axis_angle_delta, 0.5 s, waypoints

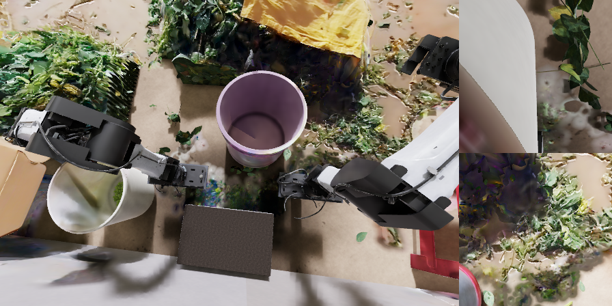R 232 -379 510, 44 -20 -88, -39 -92 1, 95. L 33 470 271, -6 -1 -100, 100 -6 -6, 5. Camera -73 -7 916, 23 8 -97, 10 -99 -6

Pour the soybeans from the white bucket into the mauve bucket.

right position: 0.0 0.0 0.0
left position: 8.7 -2.9 10.9; rotation: 0.40 0.61 -0.68 14.0; gripper: 0.0
